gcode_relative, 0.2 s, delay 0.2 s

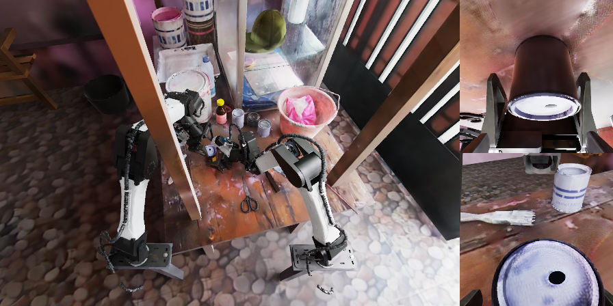R 389 83 31, 22 93 -31, 97 -23 -1, 89. L 391 92 91, -13 -45 -89, 97 -25 -2, 77. Camera -129 -5 826, 56 1 -83, 1 -100 -1

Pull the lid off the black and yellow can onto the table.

T1 G91 G1 X-1.0 Y0.1 Z-1.8 A0.1 B0.2 C0.2 S44.7
T2 G91 G1 X-0.6 Y0.5 Z-3.5 A0.0 B0.0 C0.0 S76.5
